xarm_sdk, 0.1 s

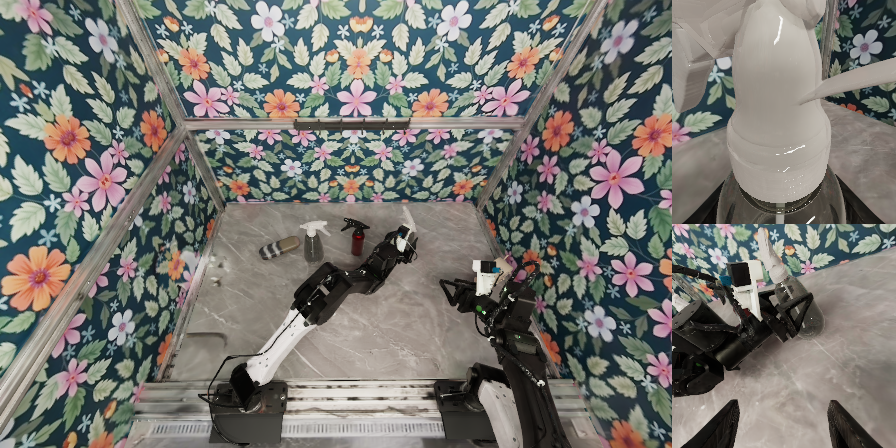R 257 -264 181, 82 44 -38, 26 -86 -44, 60. L 482 -190 109, 79 -61 -4, -61 -79 -1, 64. Camera -113 69 903, 64 0 -77, -1 -100 0
right.set_servo_cartesian([257.2, -264.3, 181.1, -130.3, -54.5, -27.2])
right.set_gripper_position(549)
left.set_servo_cartesian([481.5, -189.5, 109.4, -164.7, -87.8, -52.7])
left.set_gripper_position(583)

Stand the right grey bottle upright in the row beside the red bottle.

right.set_servo_cartesian([270.7, -293.4, 194.0, -133.9, -49.5, -34.7])
right.set_gripper_position(585)
left.set_servo_cartesian([487.5, -186.7, 100.7, -140.4, -88.8, -75.9])
left.set_gripper_position(518)
